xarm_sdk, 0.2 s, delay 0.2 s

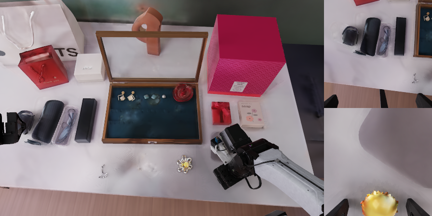R 183 -250 13, 1 1 -100, 43 -90 -1, 72. L 272 352 300, 46 0 -89, 0 -100 0, 95. Camera 24 -13 807, 48 -3 -88, -7 -100 0
right.set_servo_cartesian([182.7, -250.3, 13.2, -179.6, -0.9, 25.3])
right.set_gripper_position(651)
left.set_servo_cartesian([271.8, 352.5, 300.3, -179.8, -27.3, 0.0])
left.set_gripper_position(850)

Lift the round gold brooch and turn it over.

right.set_servo_cartesian([183.4, -250.5, 13.2, -179.8, -0.9, 25.4])
right.set_gripper_position(524)
